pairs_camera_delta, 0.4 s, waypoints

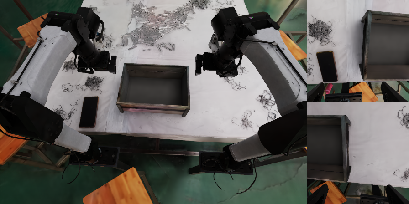R 213 -108 604, -6 27 96, 100 9 3, 94. L -200 -123 630, 7 29 95, 100 2 -8, 92. Camera 728, -3 -45 -89

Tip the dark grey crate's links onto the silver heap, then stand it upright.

R: position x=-2 y=-2 z=+2 rotation rx=-0.4 ry=-0.4 rz=-0.1 grip=+1 | L: position x=+2 y=-3 z=-1 rotation rx=+0.0 ry=+0.4 rz=-0.3 grip=+2
